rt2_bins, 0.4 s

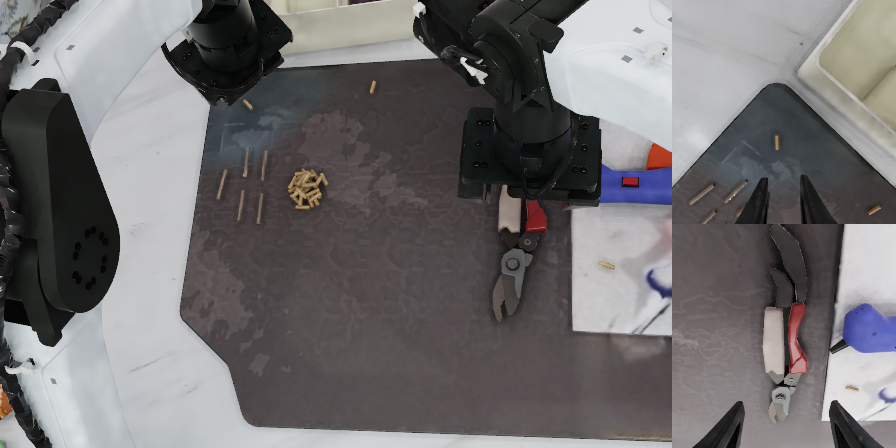R 314 -18 76, 1 1 -100, -8 -100 -1, 64. L 454 264 63, 21 15 -97, 68 -73 4, 23. Camera 10 11 719, 39 20 -90, 7 -98 -18

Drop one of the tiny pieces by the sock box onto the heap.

0 128 128 128 128 128 128 77 128 128 128 128 127 128 191
